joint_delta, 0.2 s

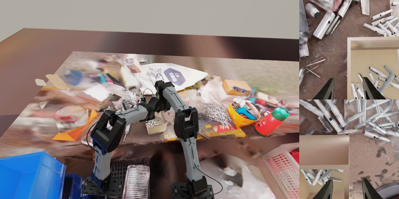R joints 21 137 128 -78 0 3, 447 -60 72, 5 2 -100, 31 -95 0, 44. L joints -33 112 79 -36 -25 -46, 408 50 65, 51 17 -84, 31 -95 -1, 45. Camera -116 -3 831, 66 3 -75, 6 -100 2

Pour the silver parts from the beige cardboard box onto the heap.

R500502501495503500499 L503503505490503500499
